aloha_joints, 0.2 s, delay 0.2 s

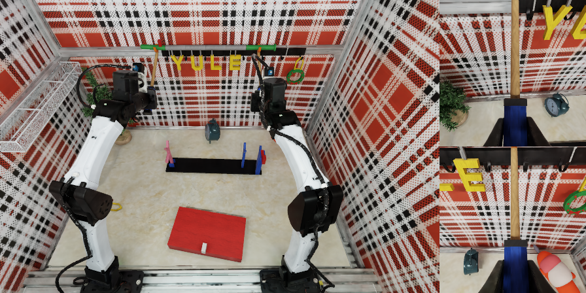R joints 11 106 112 -25 10 4, 549 -225 389, 95 1 -31, 1 -100 0, 24. L joints -14 115 132 -43 -8 -4, 551 197 389, 90 -7 -43, -8 -100 -1, 24. Camera -124 -61 882, 65 -1 -76, -1 -100 0
[-0.240, 2.007, 2.311, -0.759, -0.145, -0.062, 0.27, 0.193, 1.851, 1.962, -0.442, 0.173, 0.065, 0.27]

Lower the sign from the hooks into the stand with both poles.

[-0.271, 1.773, 2.070, -0.764, -0.176, -0.078, 0.00, 0.231, 1.650, 1.801, -0.494, 0.218, 0.080, 0.00]
